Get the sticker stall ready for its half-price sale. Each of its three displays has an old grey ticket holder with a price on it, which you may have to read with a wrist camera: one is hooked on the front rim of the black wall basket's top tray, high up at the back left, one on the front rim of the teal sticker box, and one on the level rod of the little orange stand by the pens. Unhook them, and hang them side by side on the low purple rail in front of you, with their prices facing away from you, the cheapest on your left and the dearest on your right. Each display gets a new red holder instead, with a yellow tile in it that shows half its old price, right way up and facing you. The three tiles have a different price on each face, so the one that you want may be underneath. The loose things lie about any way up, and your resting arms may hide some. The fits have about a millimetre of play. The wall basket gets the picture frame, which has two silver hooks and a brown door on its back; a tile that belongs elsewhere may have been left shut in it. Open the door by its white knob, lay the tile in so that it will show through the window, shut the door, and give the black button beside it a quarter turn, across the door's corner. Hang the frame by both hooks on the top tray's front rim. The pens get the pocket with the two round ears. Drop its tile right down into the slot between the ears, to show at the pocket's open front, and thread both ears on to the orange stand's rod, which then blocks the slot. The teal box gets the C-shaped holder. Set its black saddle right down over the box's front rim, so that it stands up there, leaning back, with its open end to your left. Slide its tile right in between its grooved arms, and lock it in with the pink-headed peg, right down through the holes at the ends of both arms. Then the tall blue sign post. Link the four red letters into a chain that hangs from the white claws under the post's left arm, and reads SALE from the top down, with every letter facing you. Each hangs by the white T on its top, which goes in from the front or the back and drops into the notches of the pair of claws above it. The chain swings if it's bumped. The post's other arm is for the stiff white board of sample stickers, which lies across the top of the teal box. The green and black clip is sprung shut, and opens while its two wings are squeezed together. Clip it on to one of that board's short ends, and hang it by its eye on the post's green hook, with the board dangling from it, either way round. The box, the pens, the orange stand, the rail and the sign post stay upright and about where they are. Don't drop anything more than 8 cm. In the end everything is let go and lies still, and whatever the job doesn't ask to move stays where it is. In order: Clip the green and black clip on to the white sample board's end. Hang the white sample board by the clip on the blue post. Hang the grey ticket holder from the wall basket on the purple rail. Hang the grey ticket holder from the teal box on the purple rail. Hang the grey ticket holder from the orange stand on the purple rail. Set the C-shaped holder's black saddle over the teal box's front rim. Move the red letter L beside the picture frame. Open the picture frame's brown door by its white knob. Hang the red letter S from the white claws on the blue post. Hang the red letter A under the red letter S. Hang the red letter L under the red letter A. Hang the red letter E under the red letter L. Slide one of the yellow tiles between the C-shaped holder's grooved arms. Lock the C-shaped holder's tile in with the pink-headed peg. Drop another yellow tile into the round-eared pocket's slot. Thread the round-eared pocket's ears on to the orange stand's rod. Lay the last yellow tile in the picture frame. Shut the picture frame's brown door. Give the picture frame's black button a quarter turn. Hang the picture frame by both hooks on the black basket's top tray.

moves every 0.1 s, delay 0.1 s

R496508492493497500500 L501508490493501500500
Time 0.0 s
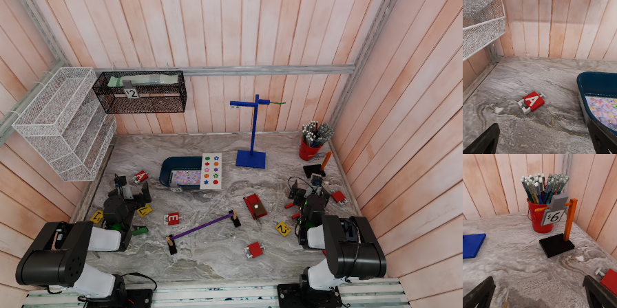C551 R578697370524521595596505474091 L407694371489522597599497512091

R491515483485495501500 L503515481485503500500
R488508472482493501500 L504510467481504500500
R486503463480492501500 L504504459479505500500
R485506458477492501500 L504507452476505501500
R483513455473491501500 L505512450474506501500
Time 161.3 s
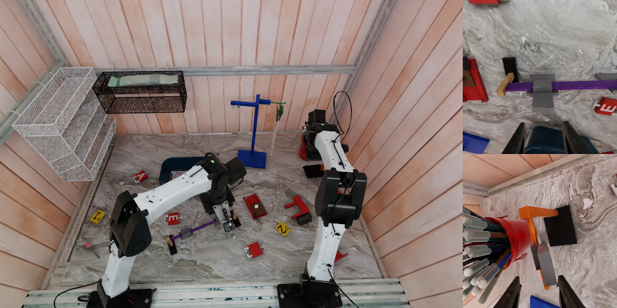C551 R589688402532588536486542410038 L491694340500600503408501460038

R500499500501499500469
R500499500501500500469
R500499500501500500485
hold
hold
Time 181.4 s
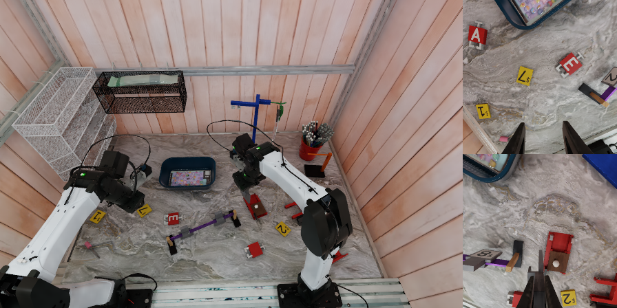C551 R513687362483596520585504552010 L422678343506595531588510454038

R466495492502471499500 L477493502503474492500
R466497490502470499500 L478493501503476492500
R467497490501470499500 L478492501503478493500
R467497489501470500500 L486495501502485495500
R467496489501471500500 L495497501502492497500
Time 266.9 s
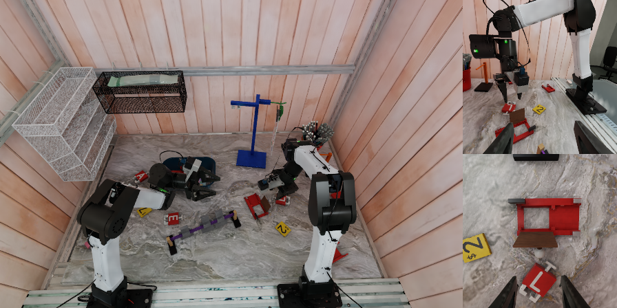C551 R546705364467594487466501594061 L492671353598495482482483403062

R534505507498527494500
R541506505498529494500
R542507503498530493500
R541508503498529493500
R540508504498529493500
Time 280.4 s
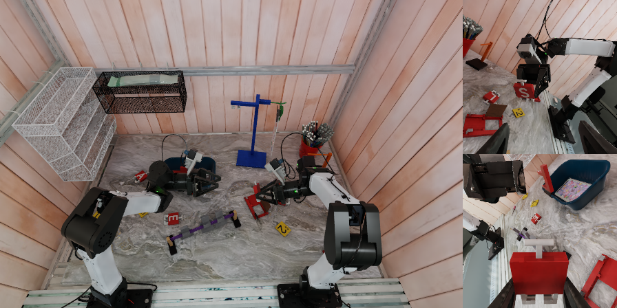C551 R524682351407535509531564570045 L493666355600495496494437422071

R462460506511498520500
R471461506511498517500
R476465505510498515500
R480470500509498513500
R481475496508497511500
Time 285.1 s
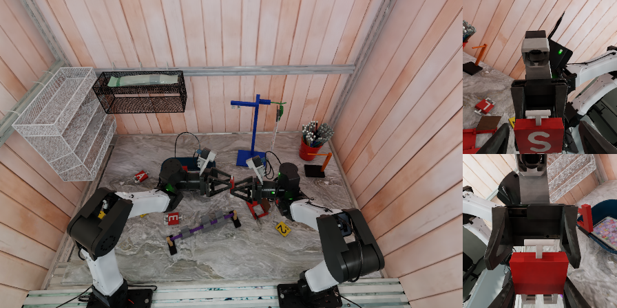C551 R503671349400504507508564577045 L504664354600496495494439421071

L501504501
hold
hold
hold
L500500500500500500468
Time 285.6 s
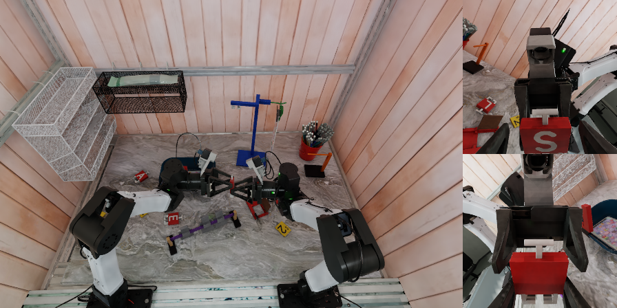C551 R503671349400504507508564577045 L505665354600496495494438421071

L500500500500500500468
L500500500500500500484
L500500500500500500495
L500500500500500500495
L500500500500500500495
L500500500500500500505
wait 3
R500500500500500500517
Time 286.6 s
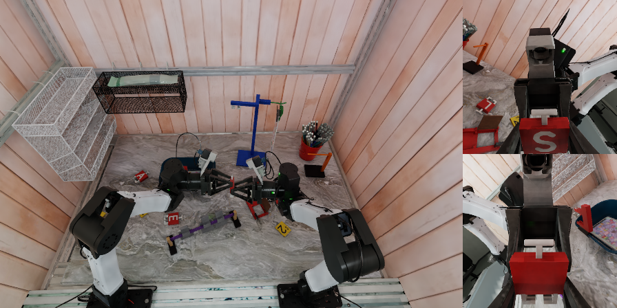C551 R503671349400504507508564577045 L505665354600496495494438421045

R500500500500500500517
R500500500500500500511
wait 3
R505499500
R509499501
R518499500
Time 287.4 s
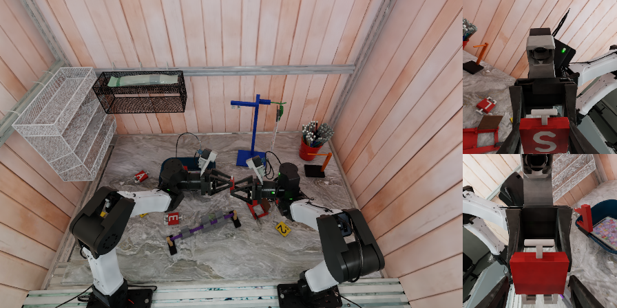C551 R503671349400504507508564577061 L505665354600496495494438421045

R524499499
R525500498
R516501496
R513503495
R512503495
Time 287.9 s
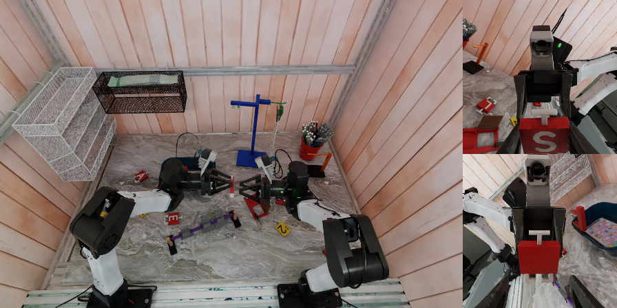C551 R510670349400504508509563578061 L505665354600496495494438421045

R513502497
R513501497
R511500497
R511500498
R511498498
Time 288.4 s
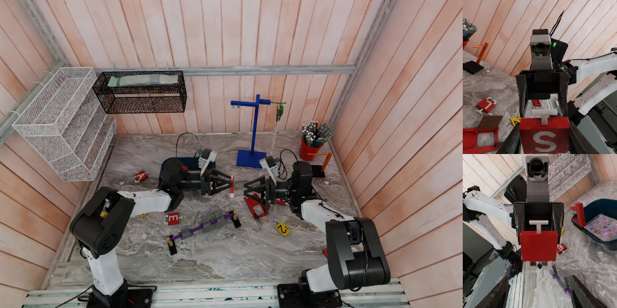C551 R514671348400505507509564577061 L505665354600496495494438421045

R508497499
R505496500
R503495501
R503494502
R503494502
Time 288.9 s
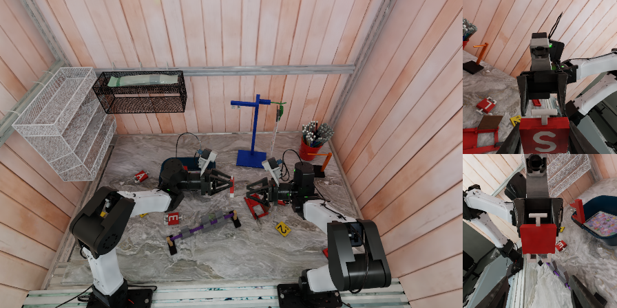C551 R515672347400505507508565576061 L505665354600496495494438421045

R503493503
R502495502
R501497501
hold
hold
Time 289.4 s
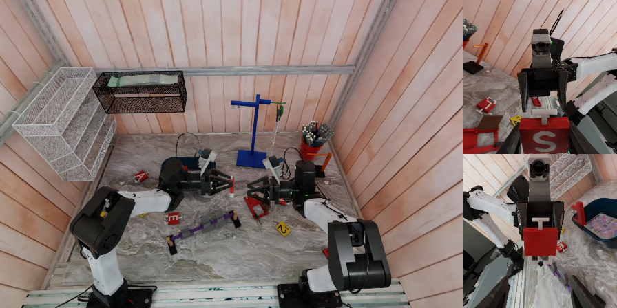C551 R516670348400504506507564577061 L505665354600496495494438421045

hold
hold
L500503511501492502500
L500507523503485504500
L500503531505479507500
L499495534508476509500
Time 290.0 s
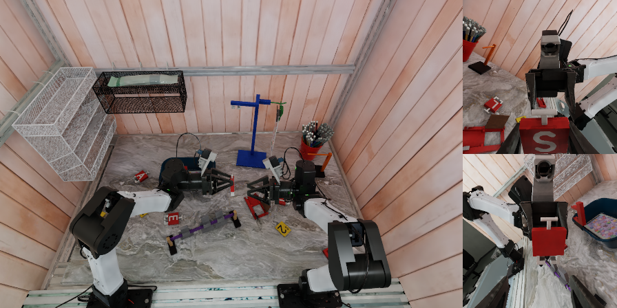C551 R516670348400504506507564577061 L505668359600500505504439421045

L497485535510474509500
L495475534513473508500
L493471534514473507500
L492471535513472507500
L491473534512472507500
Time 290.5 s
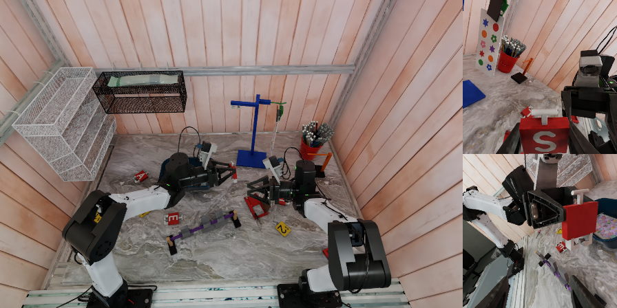C551 R516670348400504506507564577061 L505665372593509536536450421045

L491473532512473508500
L490471531512473507500
L490469530512474507500
L489468530512474507500
L488468529512473507500
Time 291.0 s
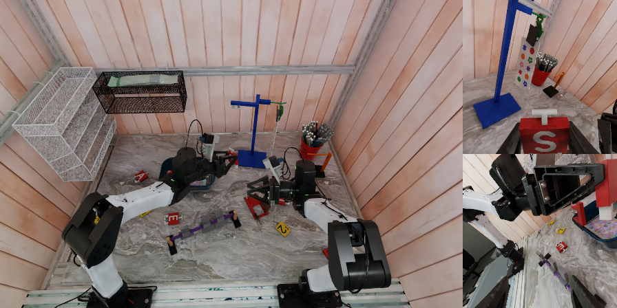C551 R516670348400504506507564577061 L504661382579513560561463429045

L488471529512473507500
L489477529511473507500
L490482530509474508500
L490488531508473509500
L490490530507474509500
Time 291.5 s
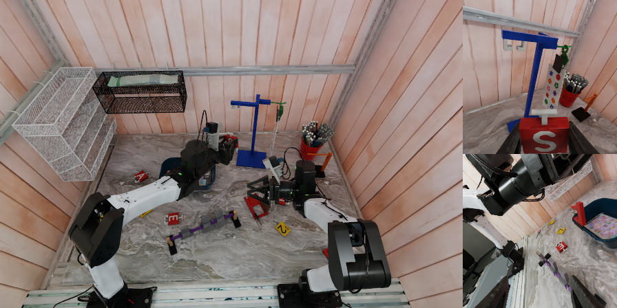C551 R516670348400504506507564577061 L503650393554508584584480449045

L490489528508474509500
L491488527508475508500
L493488526507476508500
L498490525506479507500
L502491524505481507500
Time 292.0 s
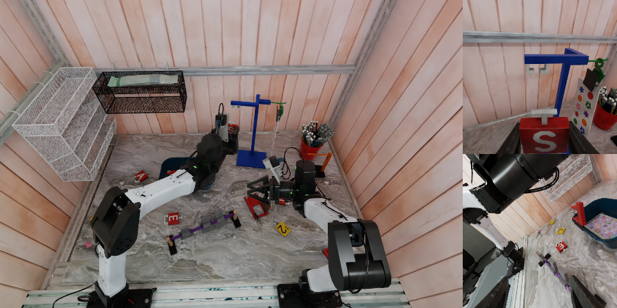C551 R516670348400504506507564577061 L504645402530504595595492470045

L503495524504485506500
L502498523503488505500
L499501518501492504500
L498502516500495503500
L497501514500497502500
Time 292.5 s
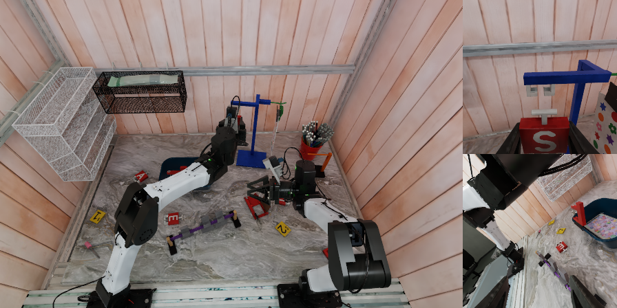C551 R516670348400504506507564577061 L507643411515500599599500485045

L498500514
L498501510
L497503511
L496503512
L497502513
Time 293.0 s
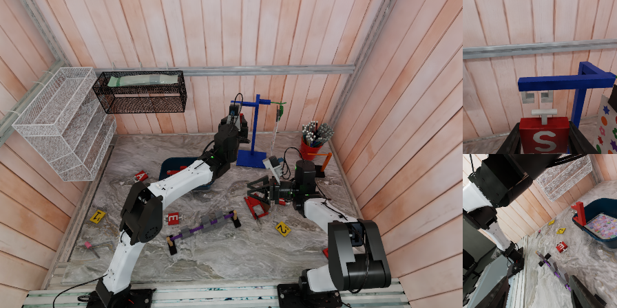C551 R516670348400504506507564577061 L508643414514499599599501486045

L496502514
L496502511
L496503508
L497503506
L498502505
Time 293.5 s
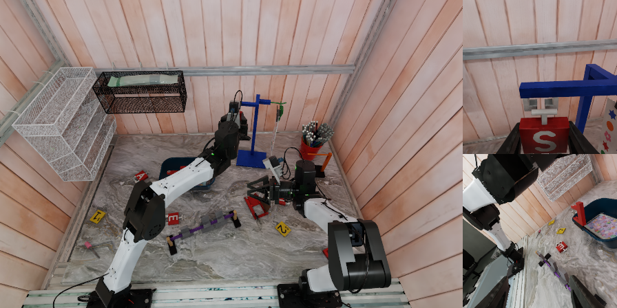C551 R516670348400504506507564577061 L508643416513500599599501487045

L498502505
L497501504
L498501504
L499501502
hold
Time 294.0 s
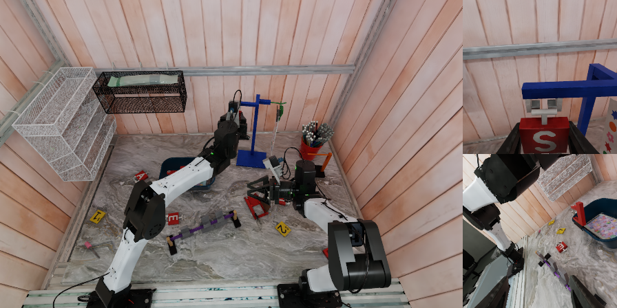C551 R516670348400504506507564577061 L507643417513500599599501487045

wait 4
L500501500
L500501501
L500501502
L500501502
L501501503
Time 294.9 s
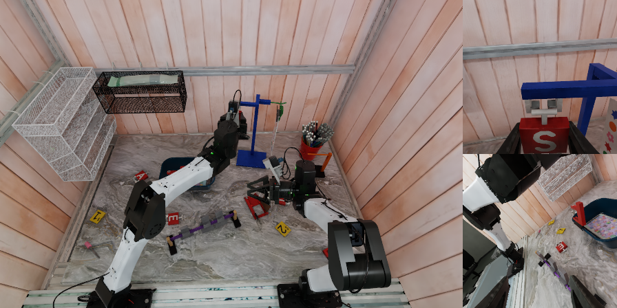C551 R516670348400504506507564577061 L507644418513500599599501487045

L500498503
L500497504
L499497504
L499497505
L498499505
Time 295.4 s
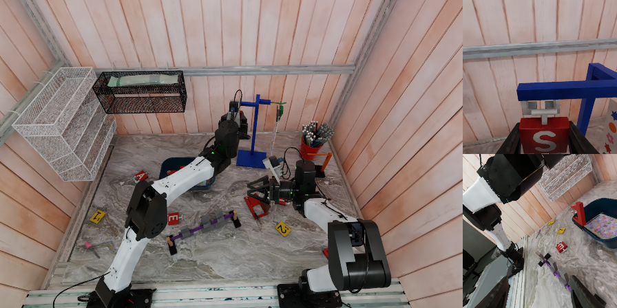C551 R516670348400504506507564577061 L508644418514500599599501486045

L498500505
L499500505
L499499505
L499499505
L499500503
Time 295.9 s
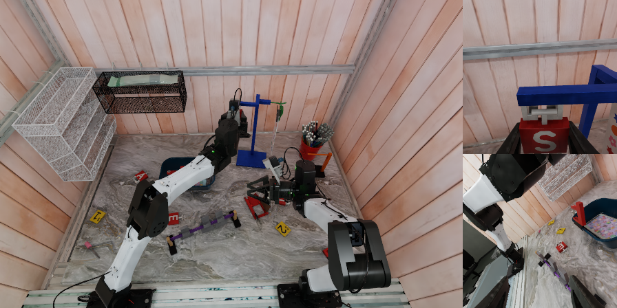C551 R516670348400504506507564577061 L508644420513500599599501487045

L499500502
hold
L499499501
hold
hold
hold
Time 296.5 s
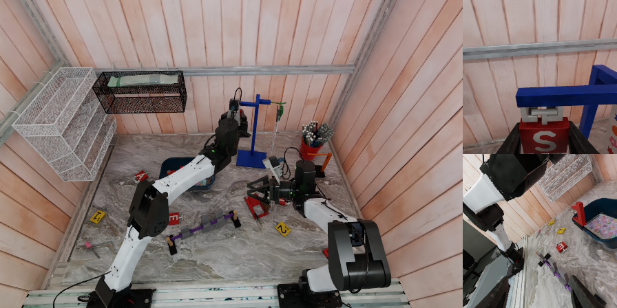C551 R516670348400504506507564577061 L508644420513500599599501487045

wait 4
L500499501
L500499502
L499500503
L499501503
L500503502
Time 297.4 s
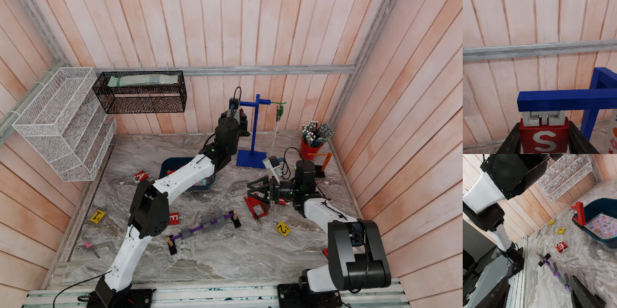C551 R516670348400504506507564577061 L507643421513500599599501487045

L501503502
L501504500
L501504500
L500503499
L500503499
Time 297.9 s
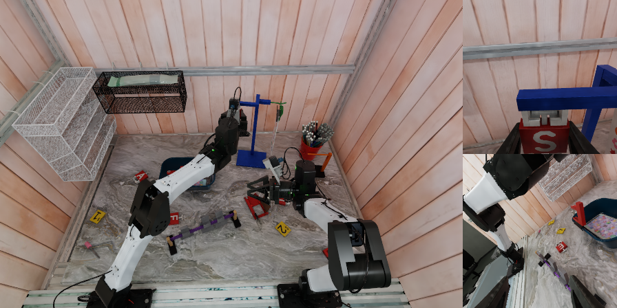C551 R516670348400504506507564577061 L507644422513500599599501487045

L500503499
L500503499
L500503499
L500503499
L500502499
L500502499
L500502499
L500502500
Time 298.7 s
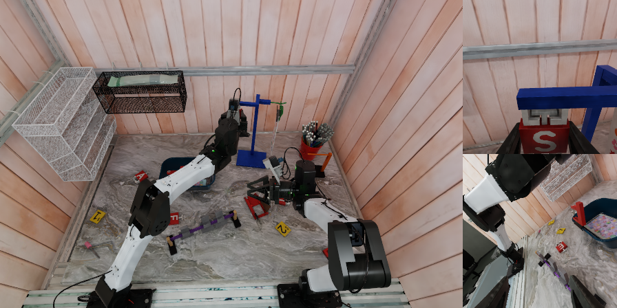C551 R516670348400504506507564577061 L507644422513499599599500487045

L500502500
L500502500
L500502500
L500502500
hold
L500502500
L500502500
L500502500
hold
L500502500
L500502500
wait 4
